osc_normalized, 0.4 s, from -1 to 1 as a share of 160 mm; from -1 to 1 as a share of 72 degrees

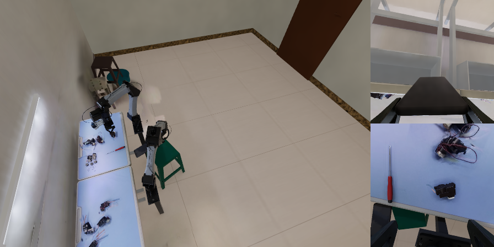R 209 -211 318, 16 4 -99, 26 -97 0, 92. L -62 -55 156, 73 7 -68, -17 98 -9, 77. Camera -94 800 1466, -20 -59 -79, -95 32 0

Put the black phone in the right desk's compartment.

[0.000, 0.000, 0.000, 0.000, 0.000, 0.000, -1.00, 0.155, -0.067, -0.289, 0.022, -0.058, -0.053, 0.23]
